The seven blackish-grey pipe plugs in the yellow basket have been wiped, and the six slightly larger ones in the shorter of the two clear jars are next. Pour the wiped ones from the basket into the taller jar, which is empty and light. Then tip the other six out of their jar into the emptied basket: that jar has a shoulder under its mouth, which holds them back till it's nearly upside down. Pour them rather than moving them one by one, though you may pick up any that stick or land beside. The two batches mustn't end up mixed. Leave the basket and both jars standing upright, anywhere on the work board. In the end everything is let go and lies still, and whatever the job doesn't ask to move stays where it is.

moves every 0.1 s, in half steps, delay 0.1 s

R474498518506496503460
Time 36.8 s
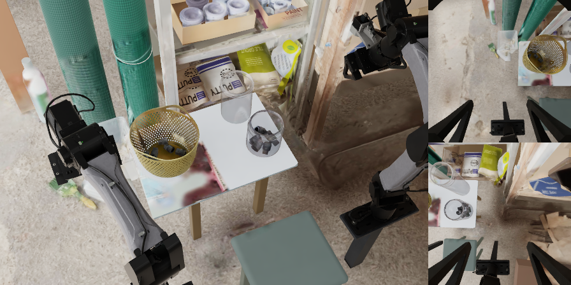C554 R598735484478587543592504539092 L428734404483586547592497539092

R447496533511492508460
R406502547514484511476
R379508557518478514500
R354516560518472514500
R340518561517470515500
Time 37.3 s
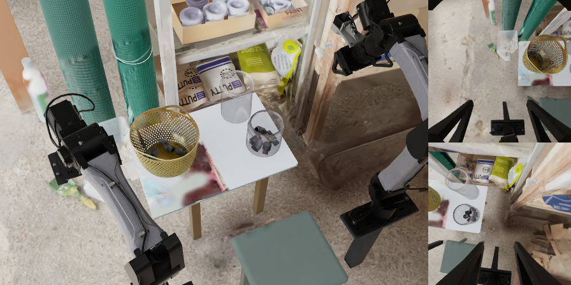C554 R583736489469585544586505551050 L428734404483586547592497539092

R332520560519468516500
R328520557521466516500
R327518553523466519500
R324516550523466519500
R320516546525464521500
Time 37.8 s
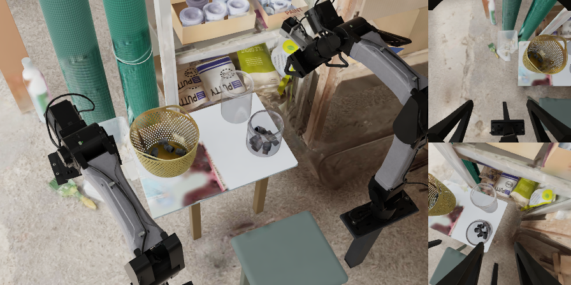C554 R552744496455580540571505570050 L428734404483586547592497539092

R317510545526462523500
R324512540526462525500
R328516537524462525500
R352526529520466522500
R371532525517470519500
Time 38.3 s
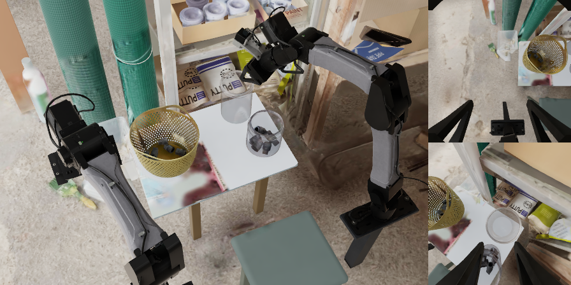C554 R521756502443575534554503584050 L428734404483586547592497539092

R405532517512478514500
R429530511506484511500
R450508507506488511500
R462490505506490511500
R469478504508490512500
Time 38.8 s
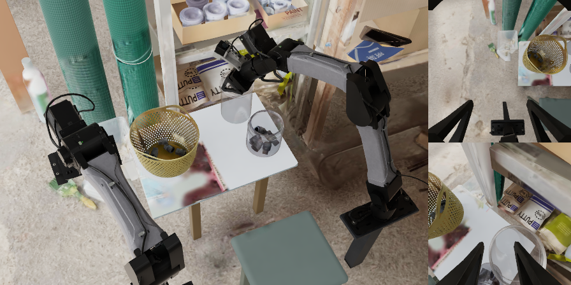C554 R510768504439574530547503588050 L428734404483586547592497539092

R471478503506492509500
R473480503506492509500
R473480503506492509500
R477486502505494507500
R484494499503496505500
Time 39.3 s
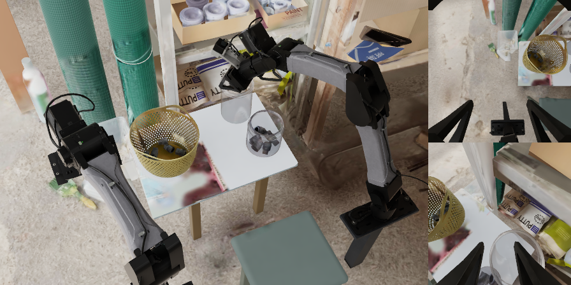C554 R508765505437571530545502589050 L428734404483586547592497539092

R492500499
hold
hold
R502504500
R502504500
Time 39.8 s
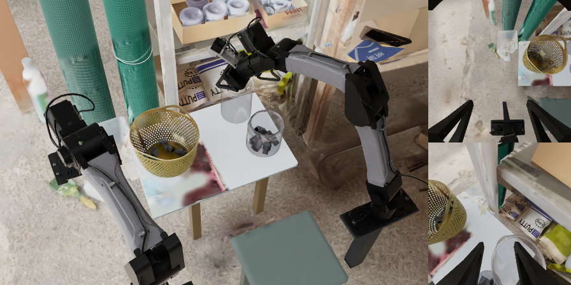C554 R506765504435569530544502590050 L428734404483586547592497539092

R502504500
R502504500
R502504500
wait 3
R502500490502500502495
R503498482503502505495
R503514482503500505495
R503520484505500505495
R501510494507502507495
R502508498507502507495
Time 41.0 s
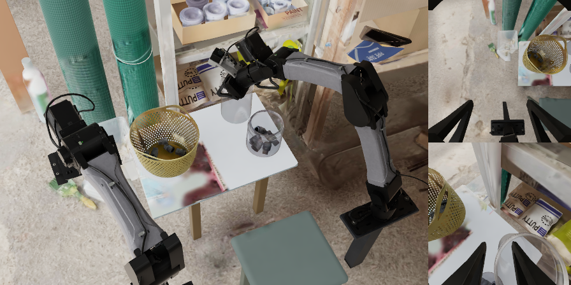C554 R506773502436571528543503590042 L428734404483586547592497539092

R505502495505502507495
R510504492502502502495
R510496492502502502495
R507484495502502502495
R505480497503502505495
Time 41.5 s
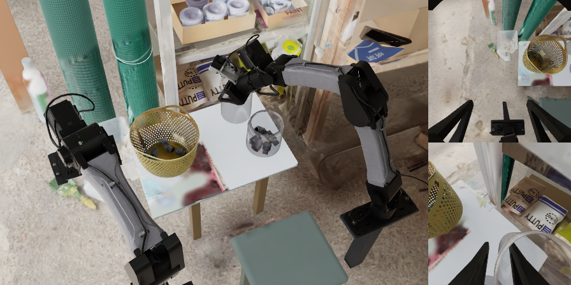C554 R507778502436571528543503590033 L428734404483586547592497539092

R505482495502502502495
R505482495502502502495
R507482495502502502495
R507482495502502502495
R507484495502502502495
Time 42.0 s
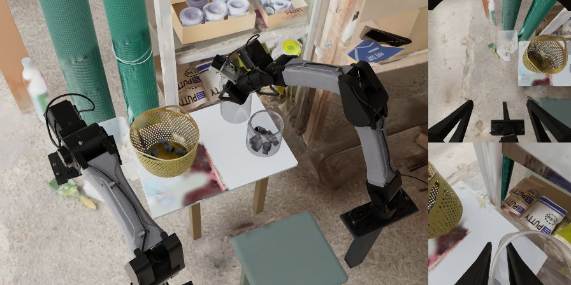C554 R507778502435571528543502590025 L428734404483586547592497539092

R505484497502502502495
R502484500502502502495
R500488502502502502495
R500494502502502502495
R500498502500502500495
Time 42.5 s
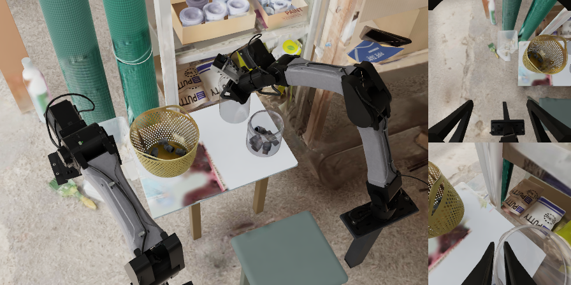C554 R507776501435570529543502590016 L428734404483586547592497539092

R500498502500502500495
R500498502500500500495
R500498502502500500495
R498498502502500500495
R507488497497502495490 L500500500500500500460
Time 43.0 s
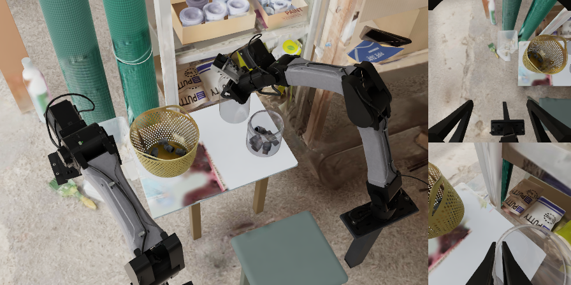C554 R507776501435570529543503590011 L428734404483586547592497539092

R514478490493504493490 L500500500500500500460
R506448479491506492490 L500500500500500500477
R496420469493508495490
R483386452498508502490
R477368439501508504490
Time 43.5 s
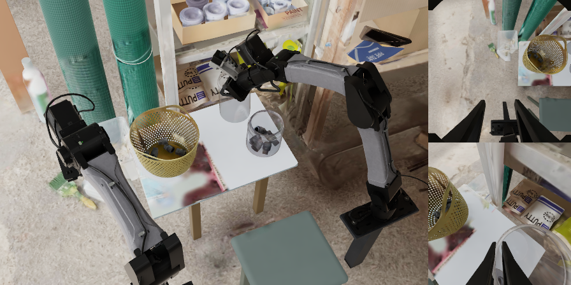C554 R506769498436571529545504589011 L428734404483586547592497539051

R482360434503510507490 L499498504
R486358436505510507490 L497496507504500501500
R500376423500512508490 L500502533506508501500
R509392408499514508490 L501508559508514500500
R519432388493512505490 L509522595509526498500
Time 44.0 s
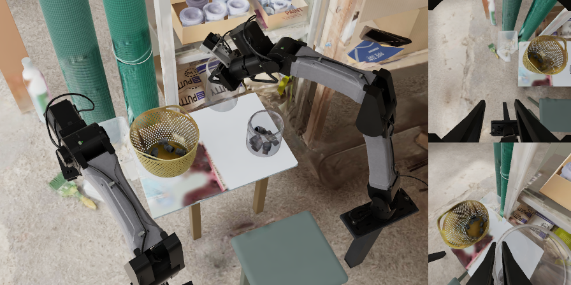C554 R499741483430563533546504589011 L428734405482586548592498538051

R519456377491512506490 L518534621509534494500
R521498386491510502490 L528546642510542492500
R520540396491508496490 L534552653510546492500
R504574425495504493490 L539556658512548492500
R486588446501502492490 L541554660513548494500
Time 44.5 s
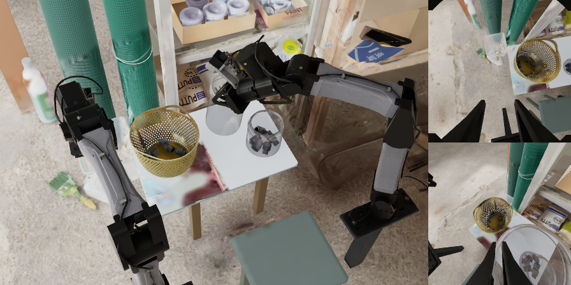C554 R501735455427562530545510589011 L431745427497587549598493519051

R479590472507500493490 L543548659517548495500
R474584487511498494490 L543542659521548496500
R477578502513500496490 L543548651521546496500
R478578508513500496490 L541558640519546495500
R482582511509500496490 L537560617515540497500
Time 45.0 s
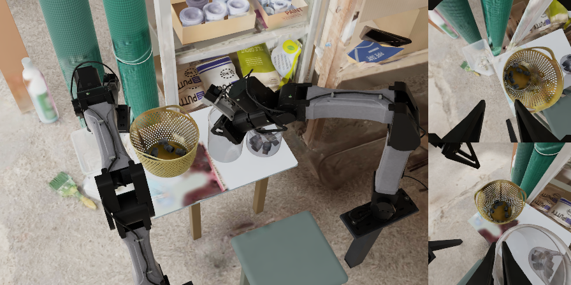C554 R500752447431567529543507590011 L437762455514587548599488494051

R484582511507498497490 L534558600513536496500
R484580511507498495490 L528544577511528496500
R486580510505498495490 L525534562509524496500
R488574510505498493490 L521516541507516495500
R490572510505498493490 L518502524507510497500
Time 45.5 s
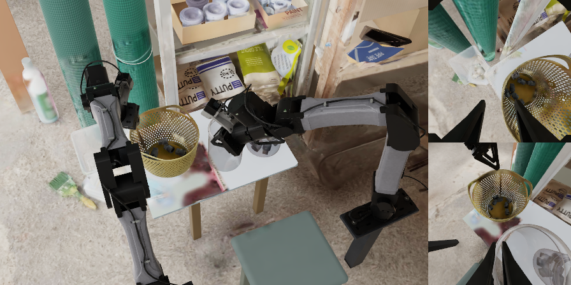C554 R500763447431566529543506590011 L439776469522586546597486479051

R494566509504498491490 L517492515507508497500
R499564508505498487490 L516490513507508497500
R499554508504498489490 L516490513505508497500
R496548509504498489490 L516490511505508497500
R496544509504498489490 L516490511505508497500
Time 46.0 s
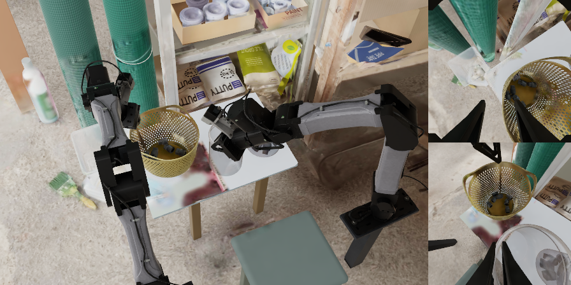C554 R501768446432567529543505590011 L440777470522586546597486479051

R496542509504498489490 L516490511505508497500
R496540509504498491490 L514492511505506497500
R496540509504498491490 L511498506503506496500
R499534508504500491490 L506504503
R500522508503500494490 L502504502
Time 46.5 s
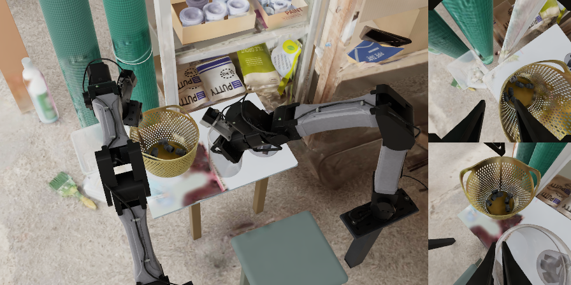C554 R500772447433569529543504590011 L442775472525584547596486475051

R503508507 L500504500
R501500504
hold
hold
hold
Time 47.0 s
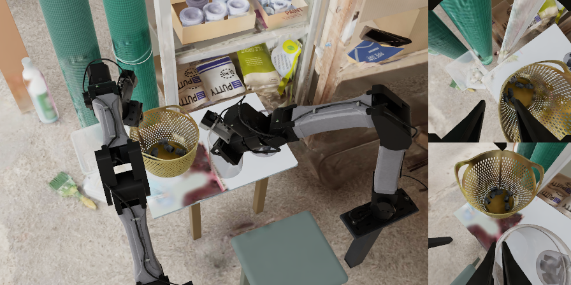C554 R500773447434570529542502591011 L442776472526584547596485474051

hold
R506506499499502496540 L493512503504498501495
R511510498497500493540 L488522510509498504495
R517492495496500489529 L493540507507498503495
R523476494495500485500 L498544502506498501495
R530438493495502485500 L500532498504498501495
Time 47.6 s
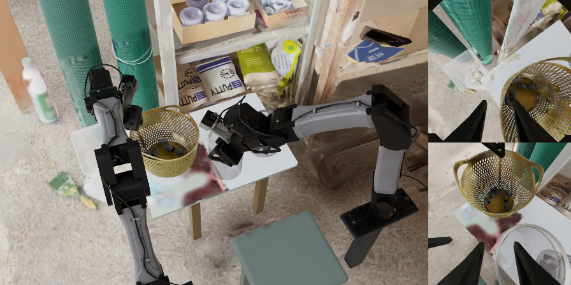C554 R500774447436571529543501590049 L442782472526584547596485474045

R531400496494502489500 L501522496504498501495
R571392513490510488500 L501506496502498500495
R614396530488516488500 L501498494502498500495
R654410545484522487500 L501490496502498500495
R666418548482524486500 L501490496502498500495
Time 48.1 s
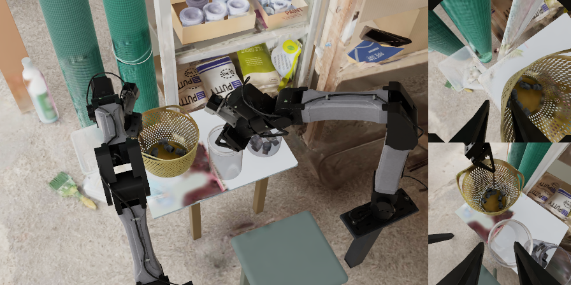C554 R508760452441574532547500588050 L442787471526585546595484475036

R664434537480522486500 L501490496502498500495
R663448529476520485500 L501490496502498500495
R663454523476520485500 L501492496502498500495
R663454521478520488500 L501490496502498500495
R662452514479518490500 L501488496502498500495
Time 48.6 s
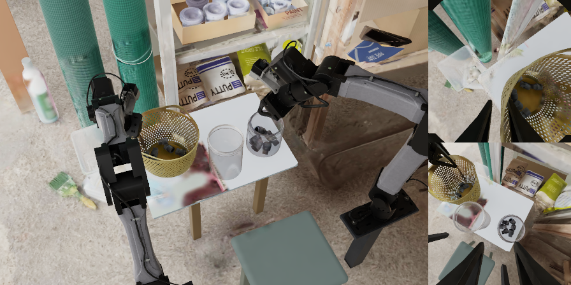C554 R538749467454580538565502576050 L442788471526585546595484475027

R661454510479518490500 L500482500504498501495
R659458508479518492500 L500482502504498503495
R654460503479518492500 L500486502502498500495
R649462498481518494500 L500494500500500500495
R643462496482518497500 L500500500500500500495
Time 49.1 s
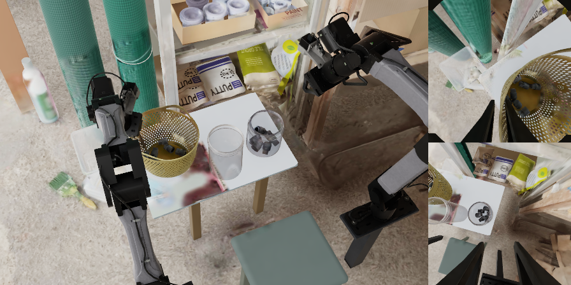C554 R569742480468585542581502559050 L442786471526584547596485475018

R626464491484516499500 L500502500500500500495
R608466488488516500500 L500502500500500500495
R580470487489512502500 L500502500500500500495
R563476491491514504500 L500502500500500500495
R532486484491506506500 L500502500500500500495
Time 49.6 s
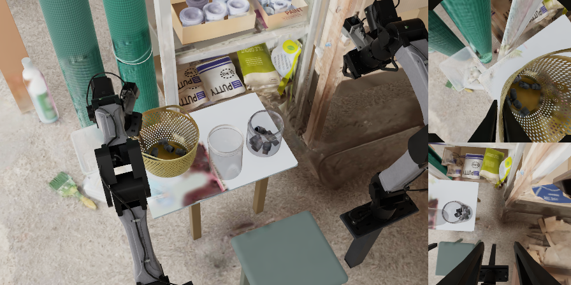C554 R595736487480586547591499541050 L442786471526584547596485475009

R506494477489500506500 L500502500500500500495
R491498470489494506500 L498502500500500500495
R489496471488494508500
R489496471490494508500
R489494471490494508500 L498502500500500502508
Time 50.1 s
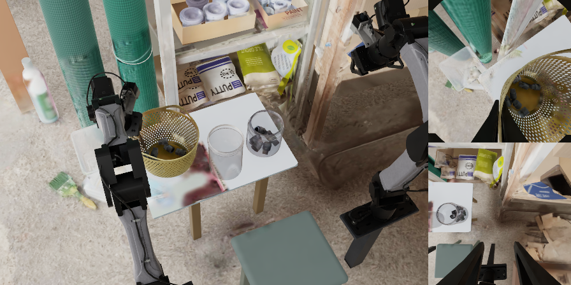C554 R599735488482586547593499538050 L442786471526584547596485475005

R491496474491496506500
R496498479493498505500
R499502486
R500502492
hold
